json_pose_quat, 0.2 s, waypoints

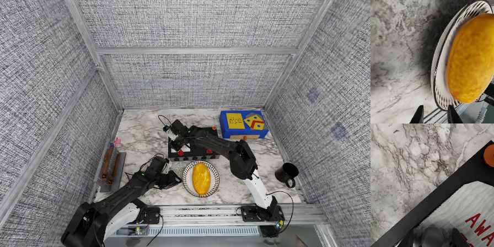R 350 138 104, 31 39 -86, 79 -62 0, 43. L 142 114 68, 13 -68 -72, 12 -71 69, 27. Camera -133 81 889, 63 -1 -77, -1 -100 0
{"right": {"position": [0.350, 0.138, 0.104], "rotation": [0.114, -0.869, -0.421, -0.234], "gripper": 0.043}, "left": {"position": [0.142, 0.114, 0.068], "rotation": [0.373, 0.924, 0.079, 0.036], "gripper": 0.027}}

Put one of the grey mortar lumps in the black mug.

{"right": {"position": [0.349, 0.138, 0.103], "rotation": [0.110, -0.871, -0.419, -0.233], "gripper": 0.000}, "left": {"rotation": [0.372, 0.924, 0.079, 0.037], "gripper": 0.028}}
